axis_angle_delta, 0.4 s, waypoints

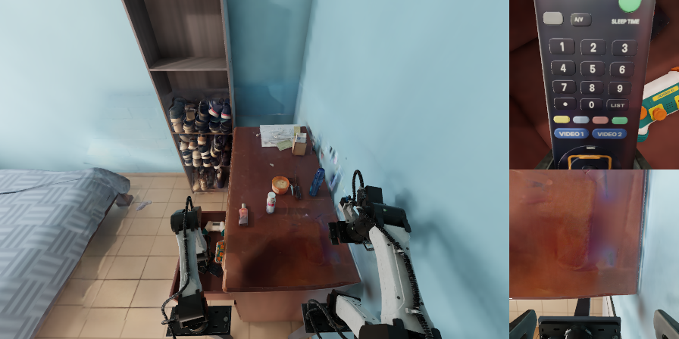R 196 -269 200, 25 0 -97, 0 -100 0, 92. L 278 307 -276, 15 15 -98, 88 -46 7, 50. Camera -96 43 839, 70 -1 -72, -2 -100 0

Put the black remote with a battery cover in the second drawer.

right position: 0.0 0.0 0.0; rotation: 0.00 0.40 0.91 0.1; gripper: 9.2
left position: -2.3 -0.1 -7.6; rotation: 0.05 0.24 0.97 10.5; gripper: 3.9
